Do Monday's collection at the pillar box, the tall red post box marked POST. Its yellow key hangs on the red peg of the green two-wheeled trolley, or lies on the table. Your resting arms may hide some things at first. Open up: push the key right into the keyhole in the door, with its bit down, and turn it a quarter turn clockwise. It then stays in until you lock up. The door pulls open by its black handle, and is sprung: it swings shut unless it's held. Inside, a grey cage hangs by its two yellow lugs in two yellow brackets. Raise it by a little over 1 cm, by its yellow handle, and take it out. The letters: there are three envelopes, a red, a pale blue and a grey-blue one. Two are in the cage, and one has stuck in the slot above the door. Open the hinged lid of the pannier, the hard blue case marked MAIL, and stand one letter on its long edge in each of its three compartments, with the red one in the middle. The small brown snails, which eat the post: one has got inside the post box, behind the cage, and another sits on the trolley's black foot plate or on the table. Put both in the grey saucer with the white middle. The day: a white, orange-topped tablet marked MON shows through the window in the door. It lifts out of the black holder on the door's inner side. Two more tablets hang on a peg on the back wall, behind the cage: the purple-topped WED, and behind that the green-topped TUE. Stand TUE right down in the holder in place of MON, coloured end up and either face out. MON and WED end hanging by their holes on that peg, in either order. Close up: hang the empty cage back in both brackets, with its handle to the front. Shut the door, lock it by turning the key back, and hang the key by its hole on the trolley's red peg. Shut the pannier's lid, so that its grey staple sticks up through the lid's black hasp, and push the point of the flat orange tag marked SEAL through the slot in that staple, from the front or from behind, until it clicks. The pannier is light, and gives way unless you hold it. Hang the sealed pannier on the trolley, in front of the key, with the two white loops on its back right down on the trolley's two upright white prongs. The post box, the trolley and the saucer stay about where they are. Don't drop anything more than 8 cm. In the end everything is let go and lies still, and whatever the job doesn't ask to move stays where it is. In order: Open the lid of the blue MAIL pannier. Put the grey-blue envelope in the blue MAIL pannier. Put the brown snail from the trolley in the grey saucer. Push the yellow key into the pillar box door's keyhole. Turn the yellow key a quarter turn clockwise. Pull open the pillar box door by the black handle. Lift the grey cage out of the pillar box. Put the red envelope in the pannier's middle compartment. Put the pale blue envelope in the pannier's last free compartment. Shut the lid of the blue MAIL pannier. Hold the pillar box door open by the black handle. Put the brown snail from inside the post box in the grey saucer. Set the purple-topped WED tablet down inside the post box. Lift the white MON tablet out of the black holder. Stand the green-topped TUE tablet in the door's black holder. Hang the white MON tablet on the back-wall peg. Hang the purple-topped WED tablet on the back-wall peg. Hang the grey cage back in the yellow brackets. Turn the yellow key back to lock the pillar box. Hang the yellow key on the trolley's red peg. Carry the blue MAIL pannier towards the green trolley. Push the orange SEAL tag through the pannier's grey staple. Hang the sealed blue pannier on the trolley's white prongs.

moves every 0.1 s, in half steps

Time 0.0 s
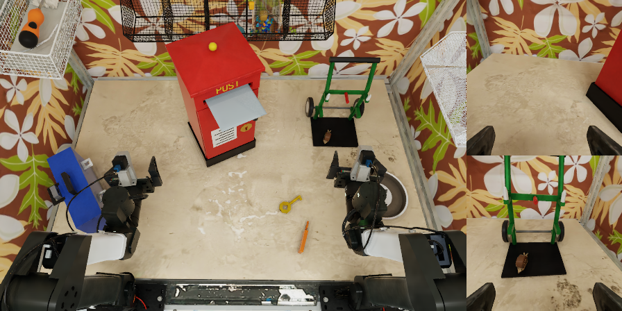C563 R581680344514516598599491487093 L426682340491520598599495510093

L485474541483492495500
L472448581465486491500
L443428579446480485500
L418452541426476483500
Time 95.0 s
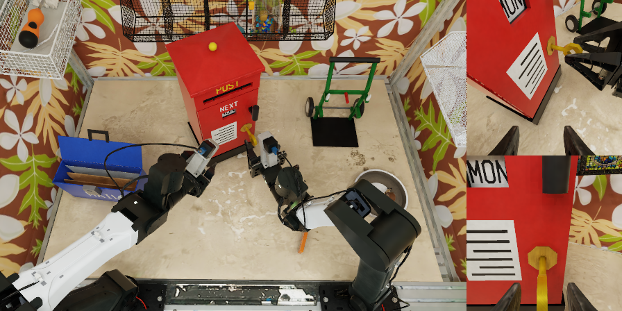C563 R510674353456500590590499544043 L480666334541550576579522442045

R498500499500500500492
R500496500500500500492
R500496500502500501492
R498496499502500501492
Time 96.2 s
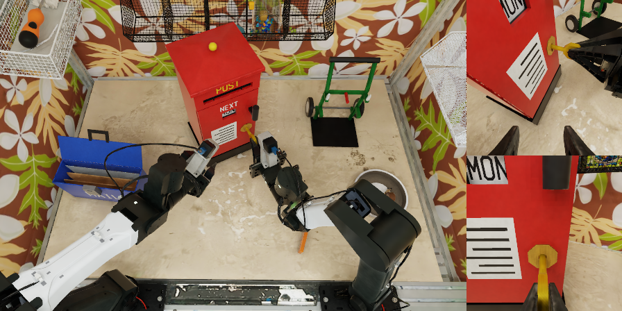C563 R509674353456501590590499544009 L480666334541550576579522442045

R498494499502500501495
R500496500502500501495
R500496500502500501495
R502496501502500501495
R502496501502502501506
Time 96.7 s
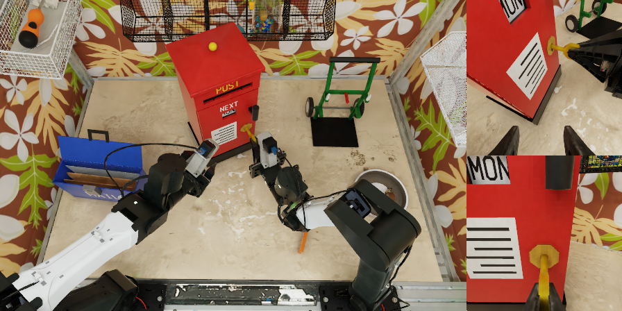C563 R509674352456501590590499544007 L480666334541550576579522442045

R502496501
R502496501
R502496501
R500496500486500529500
R500494500473500559500
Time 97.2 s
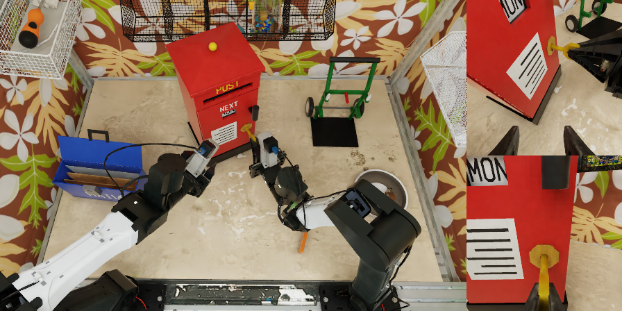C563 R509674352455501589589505544008 L480666334541550576579522442045

R500494500461498582500
R500496500455498595500
R500496500451498600500
R502496501448500603500
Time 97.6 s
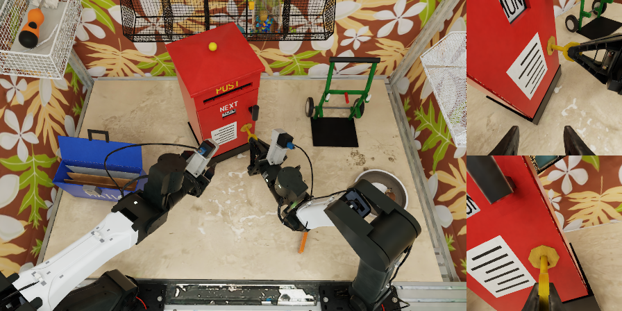C563 R509674352455500589578550539008 L480666334541550576579522442045

R502498501448498605500
R502498501448498605500
R502498501448500605500
R502498501448500603500
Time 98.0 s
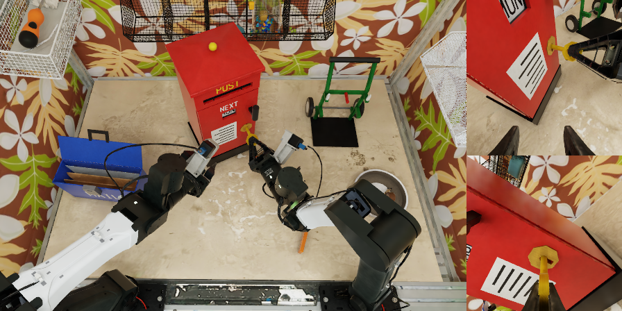C563 R509673352455499589542588522008 L480666334541550576579522442045

R502500501446500604500
R502500501446498604500
R502500501459500575500
R502500501475500547500
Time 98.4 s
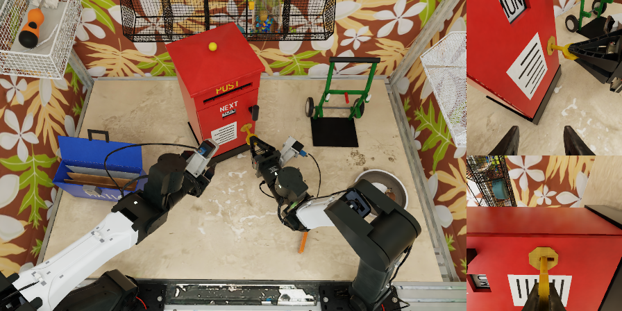C563 R509673352455499589499600501008 L480666334541550576579522442045

R502502501486500523500
R502502501493500510500
hold
hold
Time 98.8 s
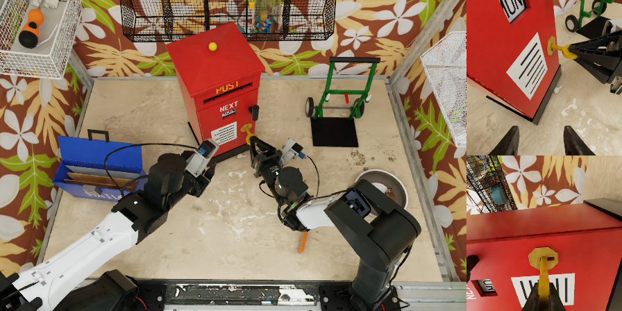C563 R509673352455499589491600497008 L480666334541550576579522442045

hold
hold
R504502501499502497533
R502502501499502497533
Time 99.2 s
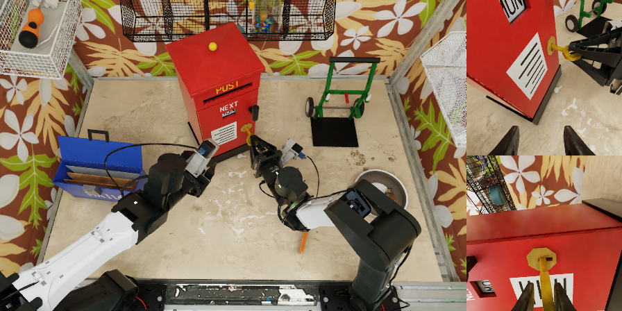C563 R509673352455500589492600496029 L480666334541550576579522442045

R502498501501502498520
R500494500
R500490500
R500490500
R500490500
R500490500
R512490475506500494500 L531474516499476497500
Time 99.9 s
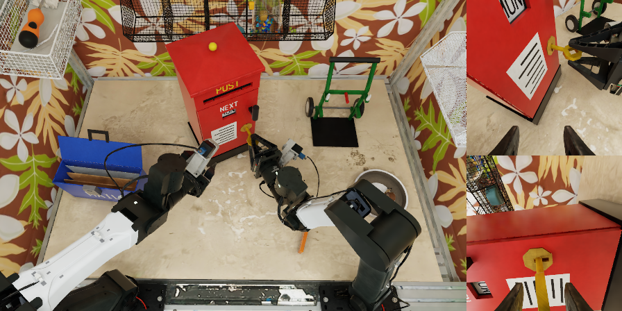C563 R509674352455501589493600495040 L480666334541551576579522443045

R523490448508502488500 L561446532496452492500
R536490432514498475500 L585428544500432487500
R541478431523496467500 L573428548505416483500
R541470456534492452500 L546450540509406484500
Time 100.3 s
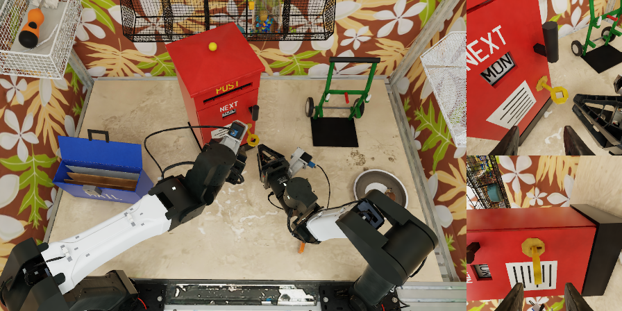C563 R515676344455505589505600497040 L499654339526547584591516463045

R543472478538488439500 L536464532513402485500
R544476495542484427500 L534466524521404486500
R544484501540482420500 L534464517530408486500
R535496501537480415500 L519468512533418489500
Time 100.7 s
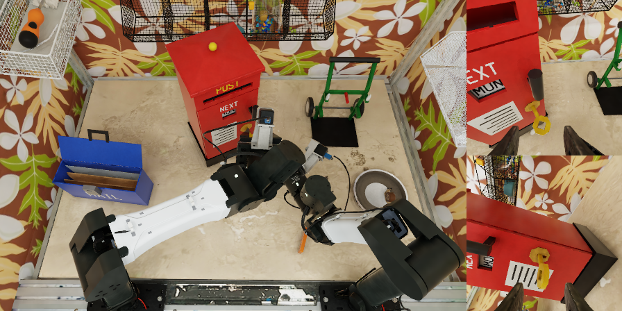C563 R524671345453503588535593515040 L513647344495538592600506503045

R530506499536478413500 L506474513535428494500
R530512499534476412500 L488482511530442499500
R532512500534474412500 L482488511527454502500
R534510498536472413500 L478496503518470508500
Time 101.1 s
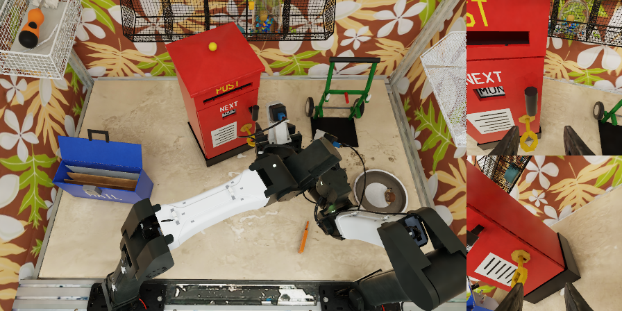C563 R532672348450510586566569530040 L516643347473527593596496529045

R532504498537470415500 L480500498512480510500
R530502497539470416500 L483504495506488513500
R530500497539468416500 L489506494505492512500
R527500494537470424500 L491510495502494513500
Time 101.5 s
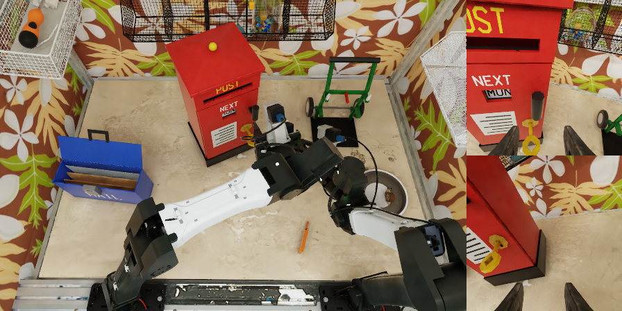C563 R540673349447518583582534546040 L514642347469524592594495533045

R523500493535472431500 L493510496502494513500
R515502492528476444500 L493512496500494513500
R511500493523480453500 L493512496500494513500
R502494494518484470500 L495512496500496513500
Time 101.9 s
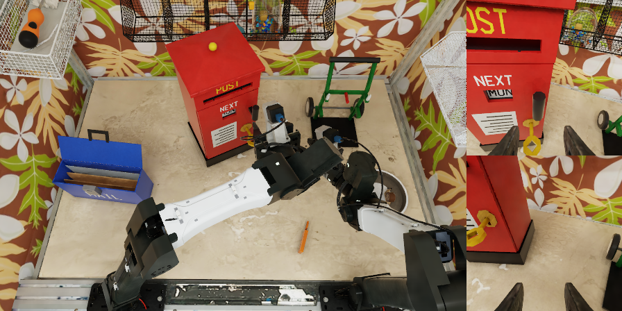C563 R545675349445524580583506555040 L514642347469524592594494534045

R496488492514488481500 L495512496500496513500
R494486494509490490500 L495512496500496513500
R493484496508492494500 L495512496502496513500
R494484498508494496500 L495512496500496513500
